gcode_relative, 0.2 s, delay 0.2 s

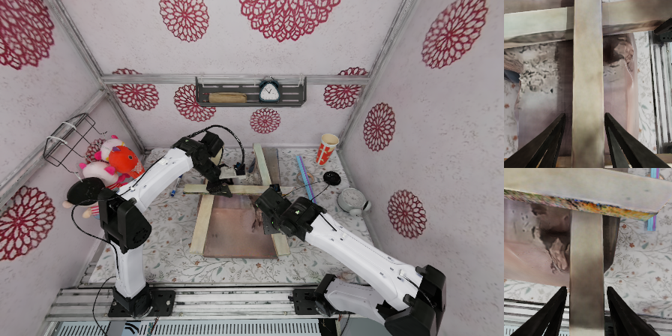R 216 -147 179, 41 3 -91, 11 -99 1, 57. L 344 21 188, -5 -49 -87, -100 5 3, 53. Camera -59 -61 796, 64 -1 -77, -1 -100 0

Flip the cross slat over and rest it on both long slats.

T1 G91 G1 X0.0 Y-0.3 Z-0.3 A0.0 B-0.2 C0.0 S33.5
T2 G91 G1 X-0.3 Y-0.4 Z-0.2 A0.0 B0.0 C0.0 S29.3
